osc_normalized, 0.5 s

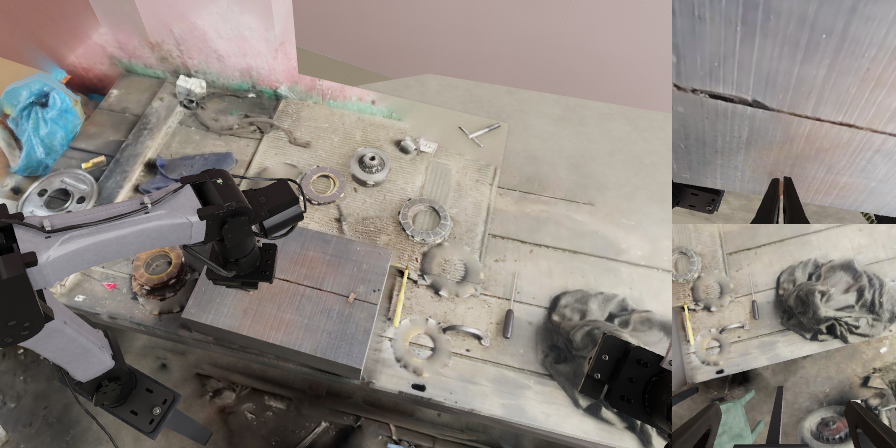R 273 -355 322, 48 1 -88, -1 -100 -2, 92. L 234 166 134, -1 0 -100, 39 -92 -1, 4. Camera 8 -110 861, 47 24 -85, 45 -89 0

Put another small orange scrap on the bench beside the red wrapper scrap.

[0.000, 0.000, 0.000, 0.000, 0.000, 0.000, -1.00, -0.043, 0.328, 0.018, -0.008, -0.007, 0.008, 1.00]
